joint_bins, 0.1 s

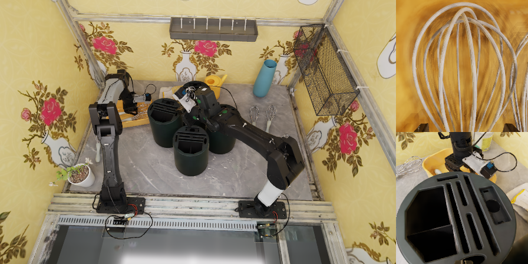R joints 43 94 78 -13 -16 -8, 337 64 248, 43 76 -48, 87 -50 0, 1. L joints 6 144 132 -72 7 82, 507 335 34, 9 -11 -99, -97 -23 -7, 55. Camera -199 -27 941, 53 1 -85, 3 -100 1

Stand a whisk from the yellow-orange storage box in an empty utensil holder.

128 128 128 128 128 128 4 127 129 127 130 128 127 162
